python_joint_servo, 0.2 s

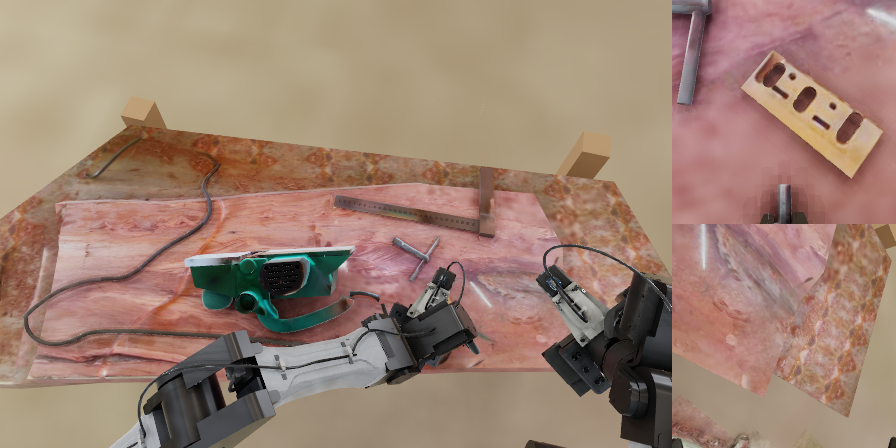R joints -14 43 56 -68 4 -53, 184 -369 222, 53 -21 -82, 47 -73 49, 92. L joints -68 136 98 -22 -22 -31, 264 -183 14, 52 -30 -80, -51 -86 -1, 9. Camera -12 -30 893, 47 -1 -88, -3 -100 0
right.servo_j([-0.250, 0.755, 0.976, -1.183, 0.069, -0.933])
right.gripper.move(0.092)
left.servo_j([-1.189, 2.365, 1.712, -0.383, -0.388, -0.544])
left.gripper.move(0.009)

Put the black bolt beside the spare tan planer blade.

left.servo_j([-1.194, 2.356, 1.714, -0.399, -0.367, -0.541])
left.gripper.move(0.041)
